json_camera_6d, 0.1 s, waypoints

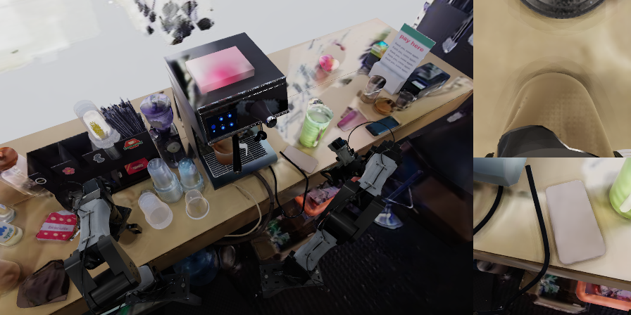R 351 32 917, -45 -4 89, 76 -55 35, 92. L -417 254 884, -13 55 83, 17 -81 56, 69. Camera 959, -1 -54 -84
{"right": {"position": [0.351, 0.032, 0.917], "rotation": [-0.477, -0.834, -0.277, 0.756, -0.550, 0.354], "gripper": 0.092}, "left": {"position": [-0.417, 0.254, 0.884], "rotation": [-0.977, -0.214, -0.015, 0.169, -0.810, 0.562], "gripper": 0.069}}

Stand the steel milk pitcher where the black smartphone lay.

{"right": {"position": [0.351, 0.031, 0.917], "rotation": [-0.484, -0.831, -0.275, 0.751, -0.555, 0.356], "gripper": 0.092}, "left": {"position": [-0.417, 0.252, 0.881], "rotation": [-0.976, -0.211, -0.046, 0.154, -0.828, 0.539], "gripper": 0.059}}
